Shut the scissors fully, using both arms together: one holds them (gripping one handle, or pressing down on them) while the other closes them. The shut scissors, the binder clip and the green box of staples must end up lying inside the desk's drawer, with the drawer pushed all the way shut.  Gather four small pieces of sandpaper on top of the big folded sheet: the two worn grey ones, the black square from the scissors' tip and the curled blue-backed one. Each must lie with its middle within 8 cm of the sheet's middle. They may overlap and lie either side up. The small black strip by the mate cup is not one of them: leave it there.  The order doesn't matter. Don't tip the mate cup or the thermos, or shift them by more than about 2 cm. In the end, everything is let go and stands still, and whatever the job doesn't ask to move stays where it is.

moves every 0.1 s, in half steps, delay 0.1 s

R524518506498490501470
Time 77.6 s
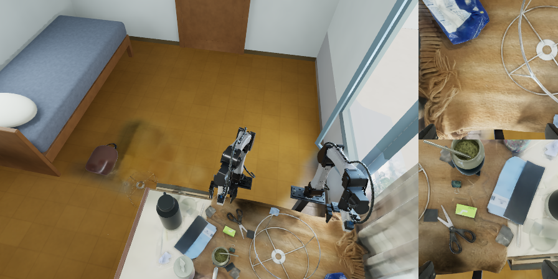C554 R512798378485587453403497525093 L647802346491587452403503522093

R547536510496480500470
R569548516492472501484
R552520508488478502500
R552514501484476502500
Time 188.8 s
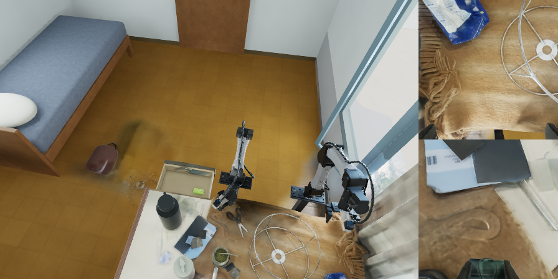C554 R508861392449577462436496577028 L647802346491587452403503522093

R456458515479520502500
R459462516484518502500
R452464521486520501500
R442460533484526502500
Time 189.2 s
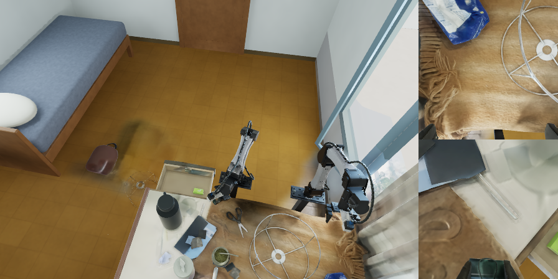C554 R502861401447580472449496586028 L647802346491587452403503522093

R451456513481516507500
R451454511482514509500
R443456514484514508500
R430454529484522508500
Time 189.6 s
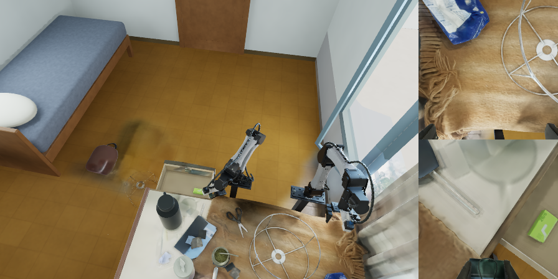C554 R497862411447583481462496592028 L647802346491587452403503522093

R439450509484514513500
R438452507485510517500
R432454512488512518500
R421462533489522517500
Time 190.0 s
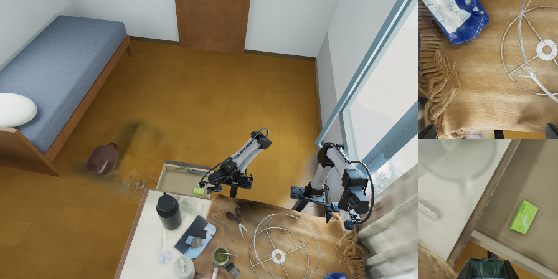C554 R493864420449585490474496596028 L647802346491587452403503522093

R428456513488514520500
R420462510489512526500
R411468513488512530500
R402478530491520531500
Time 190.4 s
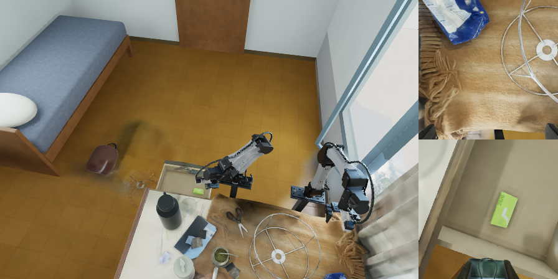C554 R489867428452588498485495599028 L647802346491587452403503522093

R403488538492524529500
R402490540491524527500
R398482535490522530500
R398482540490524530500
